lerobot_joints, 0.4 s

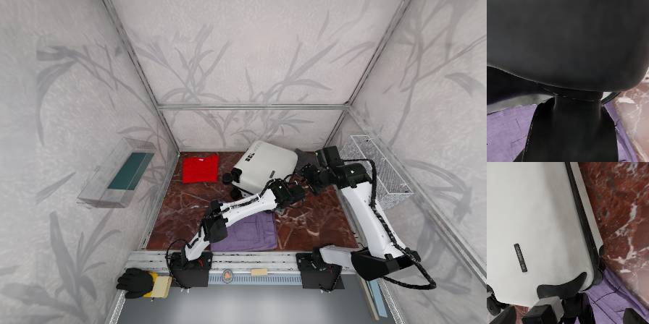R joints 15 75 94 -79 -6 66, 270 -216 306, 46 22 -86, -65 -58 -49, 78. L joints -68 124 122 -81 -22 -39, 224 -84 171, 39 3 -92, -41 -89 -21, 44. Camera -113 46 892, 64 1 -77, 1 -100 -1
{"right_j1.pos": 14.8, "right_j2.pos": 75.0, "right_j3.pos": 93.7, "right_j4.pos": -79.1, "right_j5.pos": -5.6, "right_j6.pos": 66.2, "right_grip.pos": 84, "left_j1.pos": -67.9, "left_j2.pos": 124.3, "left_j3.pos": 122.5, "left_j4.pos": -81.3, "left_j5.pos": -21.5, "left_j6.pos": -39.2, "left_grip.pos": 48}

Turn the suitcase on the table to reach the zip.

{"right_j1.pos": 14.8, "right_j2.pos": 75.0, "right_j3.pos": 93.7, "right_j4.pos": -79.1, "right_j5.pos": -5.6, "right_j6.pos": 66.2, "right_grip.pos": 85, "left_j1.pos": -67.9, "left_j2.pos": 124.4, "left_j3.pos": 122.5, "left_j4.pos": -81.2, "left_j5.pos": -21.8, "left_j6.pos": -39.3, "left_grip.pos": 64}
